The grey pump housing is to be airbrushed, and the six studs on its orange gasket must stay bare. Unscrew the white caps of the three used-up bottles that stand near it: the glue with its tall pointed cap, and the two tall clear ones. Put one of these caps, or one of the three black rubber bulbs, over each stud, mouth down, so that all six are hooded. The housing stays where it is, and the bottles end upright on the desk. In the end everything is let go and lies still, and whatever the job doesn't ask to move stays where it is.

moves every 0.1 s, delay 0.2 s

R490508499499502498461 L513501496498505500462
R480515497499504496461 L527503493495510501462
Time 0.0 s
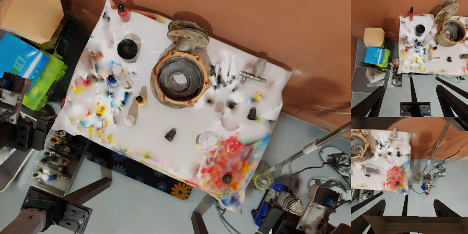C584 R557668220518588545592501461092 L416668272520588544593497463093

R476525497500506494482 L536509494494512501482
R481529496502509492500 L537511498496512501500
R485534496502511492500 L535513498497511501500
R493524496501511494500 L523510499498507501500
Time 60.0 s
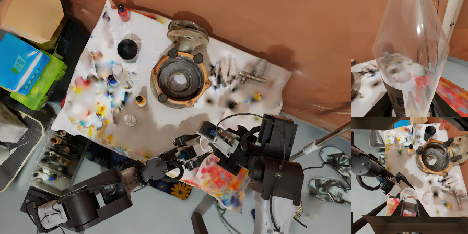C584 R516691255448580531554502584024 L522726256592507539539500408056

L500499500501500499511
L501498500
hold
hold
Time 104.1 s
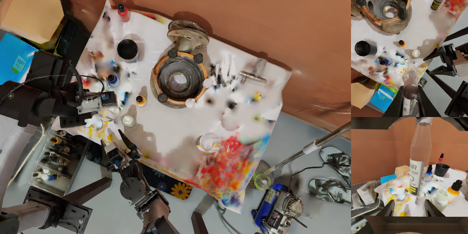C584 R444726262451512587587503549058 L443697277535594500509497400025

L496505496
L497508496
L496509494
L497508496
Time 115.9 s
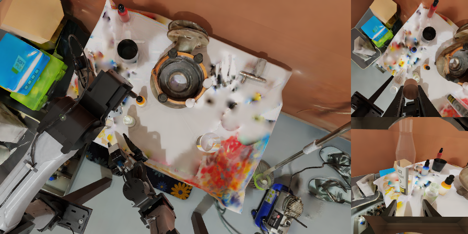C584 R449725258453525585587499549050 L449688284490592537597500526025

R520483482491499495500 L524509519499516501500
R525477479490500494500 L528510524500518501500
R517473490497500499500 L521511516498514502500
R520475492496501499500 L521512515498514503500
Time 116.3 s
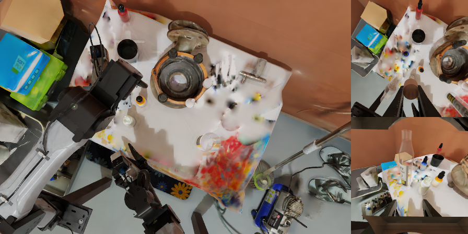C584 R455719250454537581586498550050 L456688290494592539599501512025

R526486488491502495500 L524511518499516502500
R531477486491503496500 L528513521500518502500
R519472495498502500500 L521513515499514502500
R518470498498503501500 L521515515499514503500
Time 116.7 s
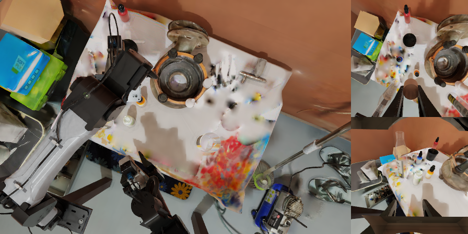C584 R463713245458548577587497549050 L462690296498591541600502500025

R523472496495504499500 L524514518500516502500
R529467494494505498500 L528517521501518502500
R517465501499503501500 L521516514499514502500
R518466502500504502500 L518517511499513503500
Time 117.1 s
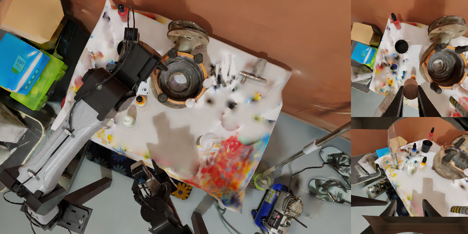C584 R471710240463556574589497546050 L468692301501591542599504489025

R525472498496505500500 L519517512500513502500
R532470495495507499500 L522519514500515502500
R520469501499505501500 L517518509499512502500
R520469501500505501500 L513519505499511502500
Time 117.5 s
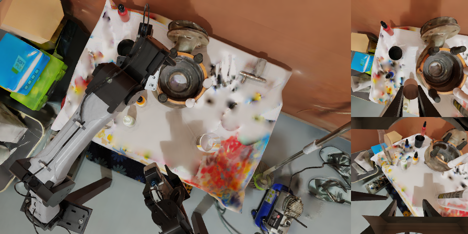C584 R482703237471564571592498540050 L474695306505590544597506476025

R526473497496507500500 L511517504499510501500
R533471495495509500500 L510521502498510502500
R521472500500506501500 L506522499497508503500
R522472501500507502500 L504521497496506503500
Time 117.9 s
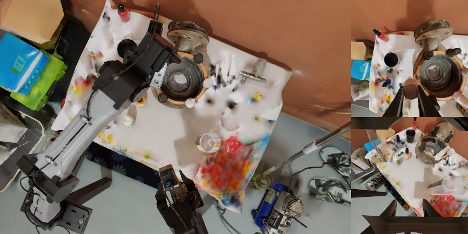C584 R491698234478570568595498532050 L478697309509589546595507468025

R528475497497509501500 L503519496496504502500
R535472496497512501500 L503517497497503502500
R523474499500508501500 L502516497496503502500
R524475499500508501500 L502515498497503502500
